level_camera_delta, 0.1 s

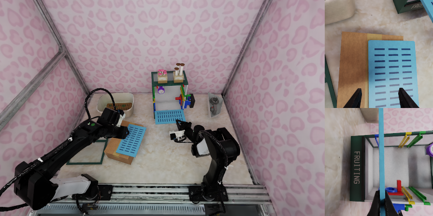R 101 768 530, -58 10 81, -1 -99 12, 6. L -221 720 423, 25 86 44, 96 -14 -25, 55. Camera 880, 0 77 64, 100 0 0

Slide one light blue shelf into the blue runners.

R499501510500501500494 L500499500501500499501
